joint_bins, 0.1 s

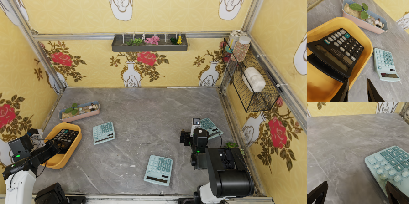R joints 2 84 14 41 1 3, 345 -297 62, 88 1 -48, -1 -100 -4, 93. L joints 29 39 28 -35 23 -15, 225 358 138, 75 -2 -66, 37 -81 45, 30. Camera -149 -120 859, 67 3 -75, 2 -100 -3

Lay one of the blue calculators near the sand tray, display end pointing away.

128 128 128 128 128 128 255 127 128 126 130 132 141 84
